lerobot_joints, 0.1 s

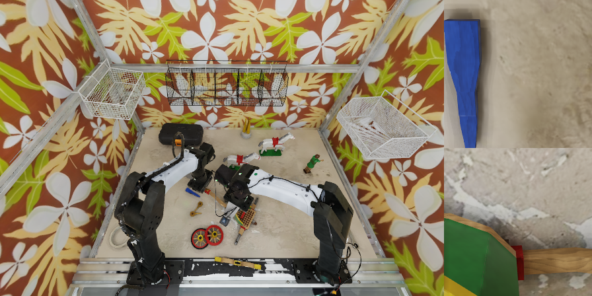R joints 54 112 90 -65 -2 -94, 219 3 74, -1 4 -100, 53 85 3, 5. L joints -25 107 79 -61 4 -85, 309 148 62, -2 -6 -100, 87 -50 1, 36. Camera -50 65 799, 63 0 -78, 0 -100 0
{"right_j1.pos": 53.7, "right_j2.pos": 112.4, "right_j3.pos": 89.7, "right_j4.pos": -65.3, "right_j5.pos": -1.8, "right_j6.pos": -94.1, "right_grip.pos": 5, "left_j1.pos": -25.1, "left_j2.pos": 106.8, "left_j3.pos": 79.1, "left_j4.pos": -61.2, "left_j5.pos": 3.7, "left_j6.pos": -85.4, "left_grip.pos": 39}

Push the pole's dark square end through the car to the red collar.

{"right_j1.pos": 53.6, "right_j2.pos": 112.0, "right_j3.pos": 88.4, "right_j4.pos": -63.7, "right_j5.pos": -2.1, "right_j6.pos": -93.9, "right_grip.pos": 0, "left_j1.pos": -23.6, "left_j2.pos": 106.2, "left_j3.pos": 82.7, "left_j4.pos": -68.3, "left_j5.pos": 0.6, "left_j6.pos": -83.0, "left_grip.pos": 39}
